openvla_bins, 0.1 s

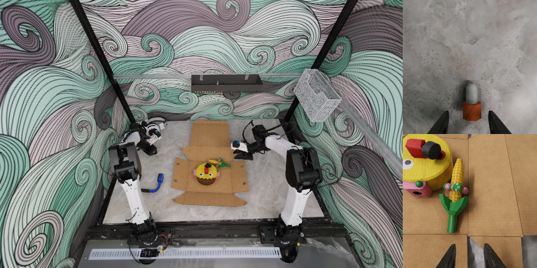R 199 123 945, -70 40 59, 3 -81 59, 30. L -308 108 1049, 25 40 88, 77 47 -43, 42. Camera 890, -1 -65 -76

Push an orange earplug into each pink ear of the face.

135 120 130 131 130 119 86 128 128 128 128 128 128 122
